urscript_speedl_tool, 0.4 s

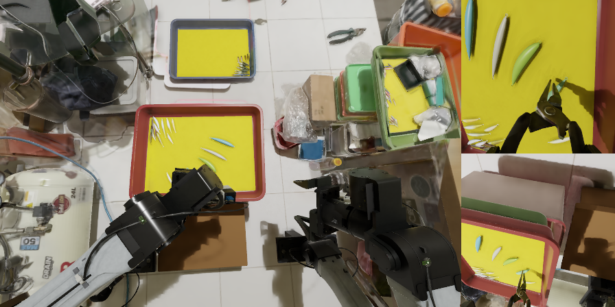R 189 510 -30, -43 88 21, 6 26 -96, 92. L -83 544 16, 6 94 33, -7 33 -94, 57. Camera 912, 3 98 17, 100 -3 0

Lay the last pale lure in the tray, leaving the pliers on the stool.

speedl(in_tool([0.000, 0.000, 0.000, 0.00, 0.00, 0.00]), a=5) # right
rq_move(0) # right
speedl(in_tool([-0.001, 0.000, 0.001, 0.00, 0.00, 0.00]), a=5) # left
rq_move(108) # left
